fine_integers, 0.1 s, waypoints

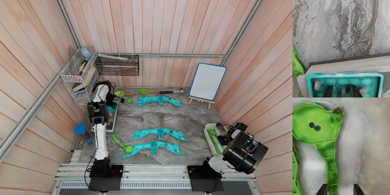R 198 -496 28, 26 -19 -95, 19 -95 24, 30. L 471 332 62, -3 -17 -99, -99 11 1, 21. Camera -128 67 886, 65 -1 -76, 0 -100 1
19843,-49614,2825,28856,3192,3578,3009,47060,33185,6213,20061,-22373,1652,2147

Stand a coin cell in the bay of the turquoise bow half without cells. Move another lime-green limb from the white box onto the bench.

19388,-49150,3509,29200,3298,3317,3030,46857,33210,6641,20107,-22336,1677,2138
